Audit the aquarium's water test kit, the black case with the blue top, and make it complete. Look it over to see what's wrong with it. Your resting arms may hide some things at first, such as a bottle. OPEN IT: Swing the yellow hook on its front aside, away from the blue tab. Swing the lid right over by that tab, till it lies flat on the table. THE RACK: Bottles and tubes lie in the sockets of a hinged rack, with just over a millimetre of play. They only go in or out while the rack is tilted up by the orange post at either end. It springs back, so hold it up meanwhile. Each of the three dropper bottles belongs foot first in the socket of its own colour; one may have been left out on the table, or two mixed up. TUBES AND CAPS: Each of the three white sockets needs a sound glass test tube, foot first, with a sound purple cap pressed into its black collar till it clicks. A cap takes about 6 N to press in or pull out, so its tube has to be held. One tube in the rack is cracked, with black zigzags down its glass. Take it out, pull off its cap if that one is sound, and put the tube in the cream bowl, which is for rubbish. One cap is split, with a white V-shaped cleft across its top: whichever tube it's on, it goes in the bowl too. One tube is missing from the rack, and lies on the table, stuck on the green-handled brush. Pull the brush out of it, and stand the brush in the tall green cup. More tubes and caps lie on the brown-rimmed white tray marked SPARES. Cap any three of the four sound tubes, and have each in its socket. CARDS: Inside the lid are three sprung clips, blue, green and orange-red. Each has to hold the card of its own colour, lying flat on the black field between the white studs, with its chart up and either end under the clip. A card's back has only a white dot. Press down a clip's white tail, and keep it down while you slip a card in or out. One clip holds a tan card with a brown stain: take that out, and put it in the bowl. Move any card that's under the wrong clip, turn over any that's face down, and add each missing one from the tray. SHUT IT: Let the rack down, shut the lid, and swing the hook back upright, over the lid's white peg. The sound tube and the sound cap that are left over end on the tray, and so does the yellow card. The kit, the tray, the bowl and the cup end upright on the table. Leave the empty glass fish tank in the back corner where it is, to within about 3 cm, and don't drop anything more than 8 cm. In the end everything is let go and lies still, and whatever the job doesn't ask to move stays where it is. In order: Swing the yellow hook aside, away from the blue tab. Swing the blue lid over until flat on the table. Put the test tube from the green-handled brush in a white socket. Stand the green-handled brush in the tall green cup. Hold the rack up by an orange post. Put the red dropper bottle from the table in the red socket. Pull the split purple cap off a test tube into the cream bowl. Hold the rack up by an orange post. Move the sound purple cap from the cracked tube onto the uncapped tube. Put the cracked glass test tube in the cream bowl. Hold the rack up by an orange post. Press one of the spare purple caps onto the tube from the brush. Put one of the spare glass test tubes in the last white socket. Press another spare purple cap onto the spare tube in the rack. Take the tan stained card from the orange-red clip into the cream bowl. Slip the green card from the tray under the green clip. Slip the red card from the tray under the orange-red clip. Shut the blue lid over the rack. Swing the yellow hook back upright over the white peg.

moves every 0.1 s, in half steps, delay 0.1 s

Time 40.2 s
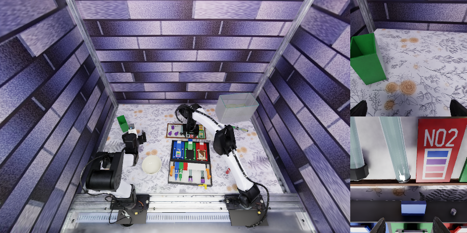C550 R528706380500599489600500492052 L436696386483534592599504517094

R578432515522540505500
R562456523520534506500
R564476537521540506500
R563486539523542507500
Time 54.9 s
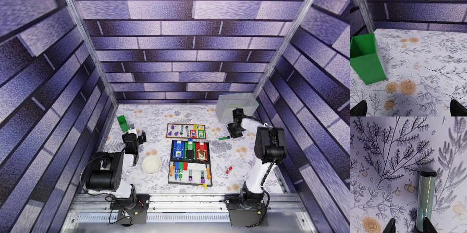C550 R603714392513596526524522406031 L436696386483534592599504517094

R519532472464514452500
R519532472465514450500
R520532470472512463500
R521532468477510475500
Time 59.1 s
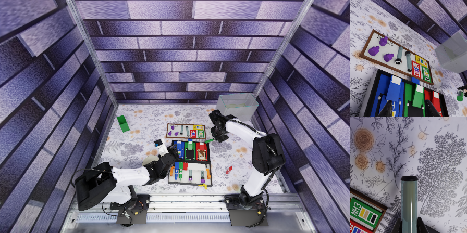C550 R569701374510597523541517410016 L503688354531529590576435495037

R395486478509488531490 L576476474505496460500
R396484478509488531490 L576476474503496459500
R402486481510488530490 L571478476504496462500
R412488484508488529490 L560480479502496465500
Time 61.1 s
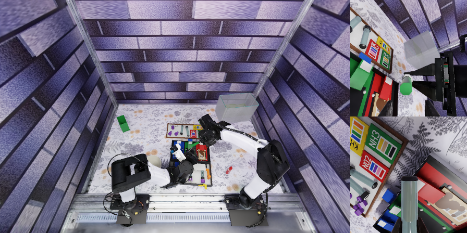C550 R545696368486594531545534418016 L528686350541515590551414492037

hold
hold
hold
hold
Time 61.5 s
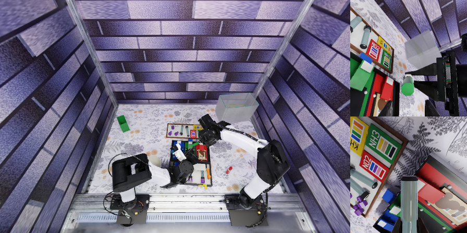C550 R545696368486594531545534418016 L528686350541516590552415491037

L501500507
L503500517500502500500
L505500525
L507502526
L511502522
L509502514
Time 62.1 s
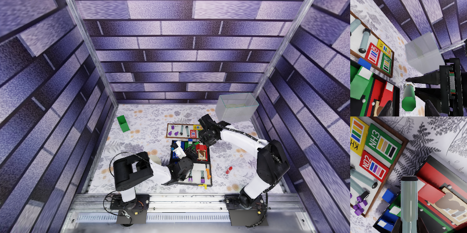C550 R545696368486594531545534418016 L528687355540516590552415492037

L510502512
L510502512
L511504514
L509504514
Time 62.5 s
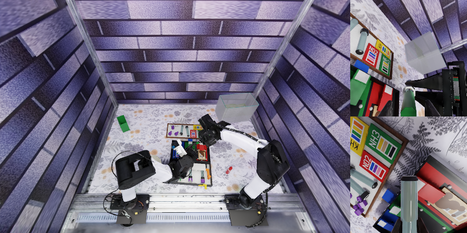C550 R545696368486594531545534418016 L529687357541516590552415491037

L506502510
L504500505
L504498500
hold
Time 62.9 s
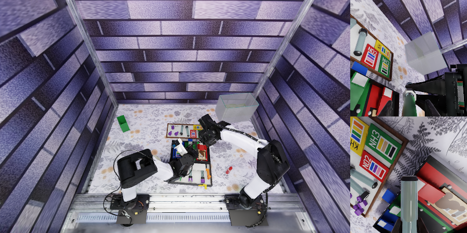C550 R545696368486594531545534418016 L530687359541516590552415491037

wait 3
L501500498500502500492
L500502500500502500492
L500500500500502500484
L500502500500500500484
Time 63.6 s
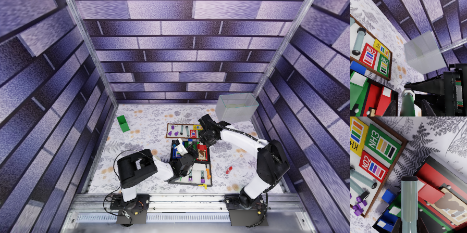C550 R545696368486594531546534418016 L530687358542516589551415491027

L497502501500500500485
L497502501500500500490
L497500501500500500492
L497500501500500500494
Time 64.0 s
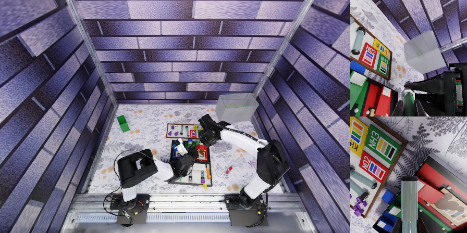C550 R545696368486594531546534418016 L531687358542516589551415491014

L497500501500500500494
hold
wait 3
R506504505 L489498495
R514510512 L482494486
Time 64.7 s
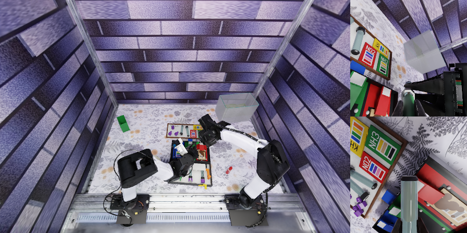C550 R545696368486594531546534418016 L531687358543516589551415490014

R522512518 L473490482
R529514526 L468482479
R530512529 L473482482492492494490
R527512525 L480488485483488489490
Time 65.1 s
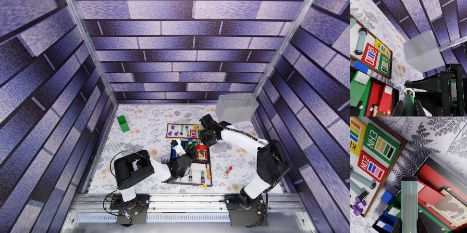C550 R546697368484594530545534418016 L528686357544516589551414490014

R522514518 L480496490474484485490
R520514517 L482498491471480483490
R523514521 L484498492470480480490
R526514524 L482498491469478477490
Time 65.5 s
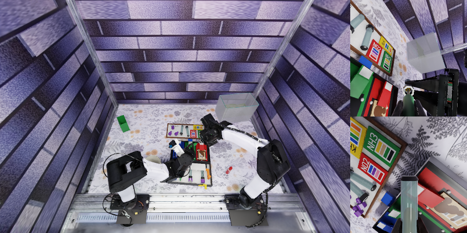C550 R547697369483594529545534418016 L526686356541523588544410503014

R529514526503502495490 L480496490467478476490
R531516527503502495490 L479496489467476476490
R531516527504502493490 L479494489488486489490
R535518529503502490490 L479494489505494503490
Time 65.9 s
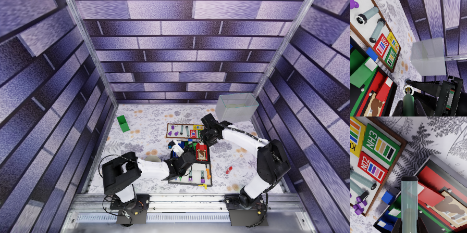C550 R546697368481594528545534418016 L526686355537532587535408518014

R536518530503502490490 L480492490520502513490
R538516531504502488490 L480488490530506520490
R542516533506504488490 L482486491535508524490
R547516535507506486490 L486484493538510526490
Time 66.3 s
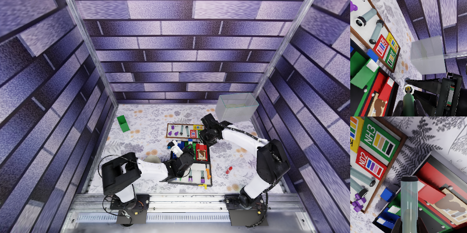C550 R545698368478594526546534418016 L524686354540526588542410507014

R551518537508506484490 L489484495539510525490
R554518539506508483490 L489484495539510525490
R556518540508508484490 L489484495539510525490
R555518542508508484490 L492482494539512525490
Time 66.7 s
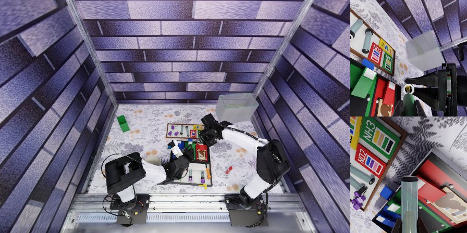C550 R544698367477594526547534418016 L524685354545516588554417488014

R557518543509510482490 L492482494538512522490
R556516544509510482490 L491482495538512522490
R556518544509510482490 L488484496519502507490
R558516545509512482490 L488484496497492492490
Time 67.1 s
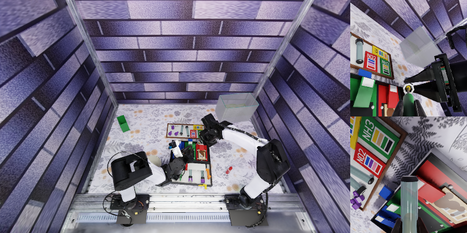C550 R545698368477594525547534419016 L524685353550508586561426472014

R551514540508510484490 L487486498481484479490
R530510524506506488490 L487492498472480476490
R507504508503500495490 L488496501466476474490
R487500498 L496498500464478473490
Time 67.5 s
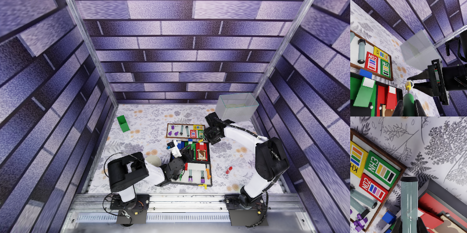C550 R555700374488594531544533417016 L522684353546510588557420480014

R484502496497496505490 L497500496463480472490
R485502494497496505490 L496502495460480473490
R487500495497496505490 L495502493460480473490
R487498495499496506490 L495502493460480473490
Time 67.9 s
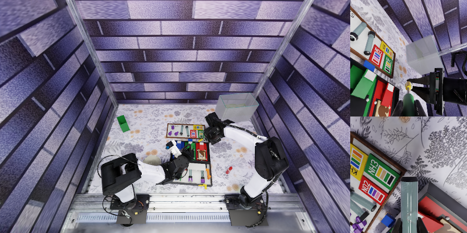C550 R555701374489594531545533417016 L522684354540521589545411501015

R487498495499496506490 L496504491472484481490
R487498495499498506490 L494504490481488488490
R488498494497498505490 L494502490489492495490
R488498494497498505490 L497492492496494495490
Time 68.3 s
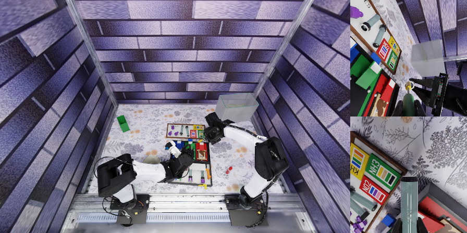C550 R555701375488594532545533417016 L521686354536529588539409514015

R488498494497498505490 L501484494498496495490
R491498495 L503478495501496494490
R495498497 L504478497503498495490
L500484500
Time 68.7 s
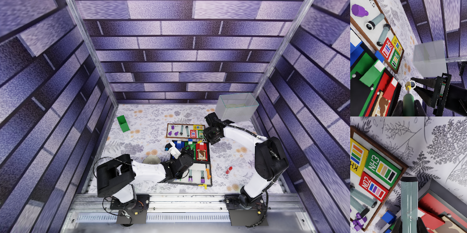C550 R553701374486594530546533418016 L521685353536530588538409516015

L500494500
hold
hold
hold
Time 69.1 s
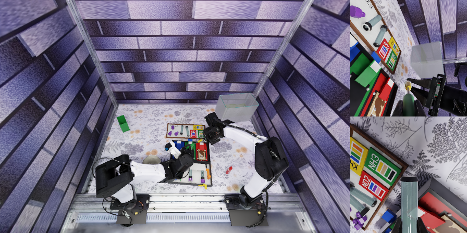C550 R553701374486594530546533418016 L521684353535529589536408515015

R509502505 L494498495
R515506510 L485494490
R515506510 L463486501495498504490
R512506508 L444484514492496512490
R510506507 L425490527488496519490
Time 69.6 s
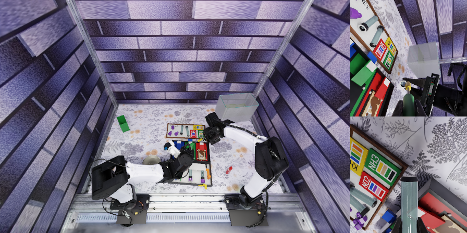C550 R554701374485594530545533417016 L519679353535528589534407515015

R508506506 L417496534483498525490
R506506505 L420500533481500528490
R504504506 L451508517484506523490
R501502503 L455508517484506523490
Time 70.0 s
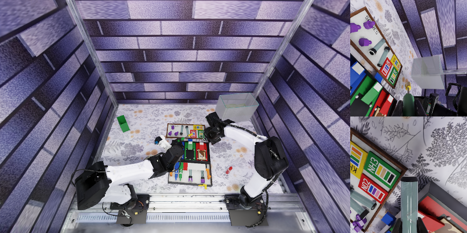C550 R554701375486594530546533417016 L505673359527534590539411522015

L449508521481506524490
L432498532480504526490
L451494522486506518490
L453498517485508520490
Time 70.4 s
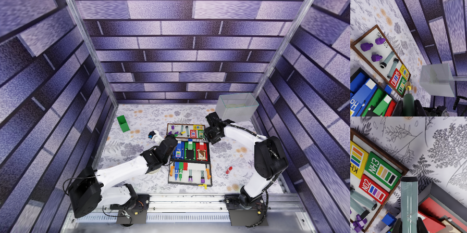C550 R554701375485594530546534418016 L495671365522542588545416529015

L450504519482508522490
L434498529481506524490
L453496521485506517490
L456496516485508517490
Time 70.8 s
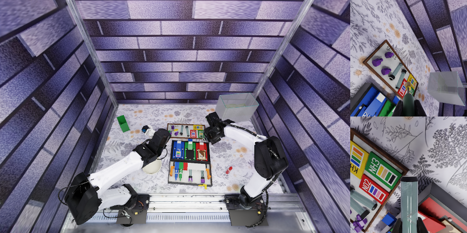C550 R554701375485594530546534418016 L485669370516549586551422535015

L450500519484508519490
L433496531483506520490
L452498523486506515490
L458502521483508516490
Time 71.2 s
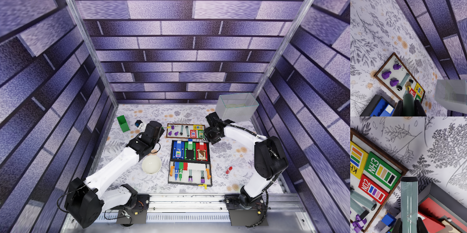C550 R554701375486594530546533418016 L474665374510554584556427540015

L454510524480510517490
L435508534478506520490
L454510524483506516490
L458510521483508516490
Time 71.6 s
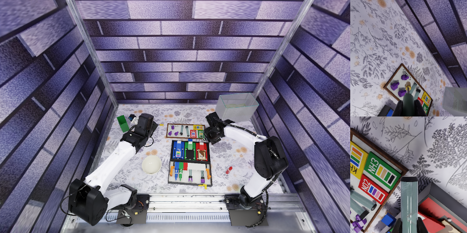C550 R554701375486594530546533418016 L465663379504559580560434546015

L451512525483508516490
L432506537482504518490
L452508527484506514490
L455510526484508514490
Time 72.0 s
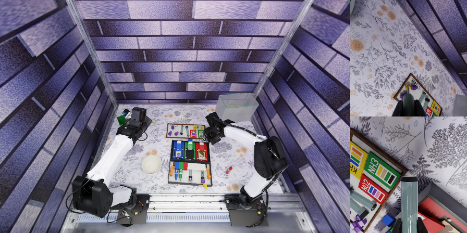C550 R554701375486594530546533418016 L455662384498564577564442550015

L451510526481508515490
L430508536480504517490
L450510528485504512490
L451514525485506512490
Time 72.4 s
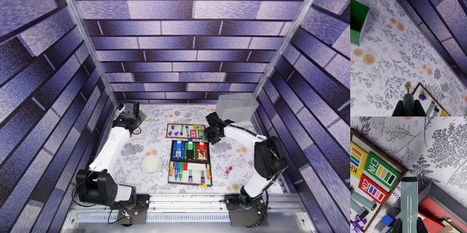C550 R554701375486594530546533418016 L445660389492568573567450554015

L446516526482506513490
L428512540481504515490
L446514531485504512490
L450518528483504511490
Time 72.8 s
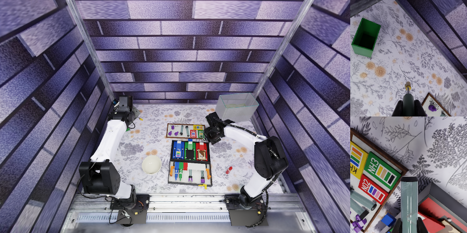C550 R554701375486594530546533418016 L437659393487571569569457558015

L445518528482504513490
L426514539481502515490
L441518528485502512490
L442522526482502513490
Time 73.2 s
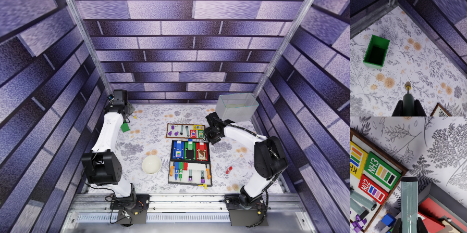C550 R554701375486594530546533418016 L426658399481574565571466561015

L437524526481502515490
L424518535481500515490
L434524527484498514490
L444528521483500511490
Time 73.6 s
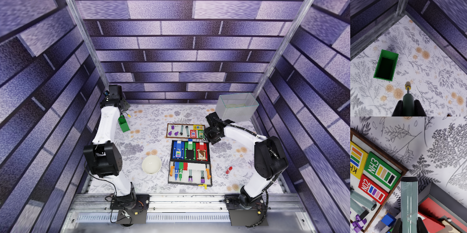C550 R554701375486594530546533418016 L417658404475576560573474563015

L454528515484500510490
L454524519486500509490
L454526515486498509490
L462526512487500507490
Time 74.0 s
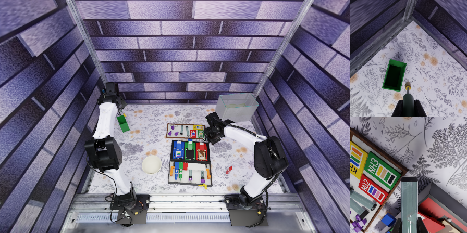C550 R554701375486594530546533418016 L411658406471577557574480565015

L468528510488500505490
L469526511488500505490
L469526511489500503490
L469526511491498504490
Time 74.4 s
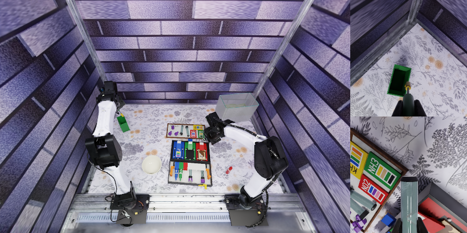C550 R554701375486594530546533418016 L408659408469577556574483565015

L470528510489498503490
L477528506490498502490
L481526506493500501490
L486528502493500501490
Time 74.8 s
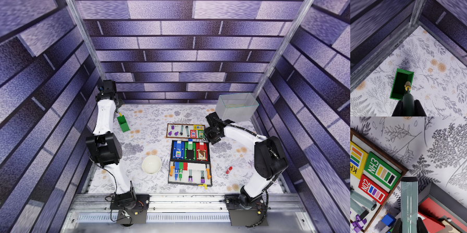C550 R554701375486594530546533418016 L406659409467577554574485566015

L486526502493500501490
L486526502494500499490
L487526503494500499490
L489526503494500499490
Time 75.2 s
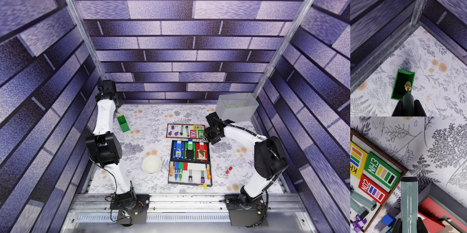C550 R554701375486594530546533418016 L405659409467577554574486566015

L495522504
L501514503
L502504501
hold
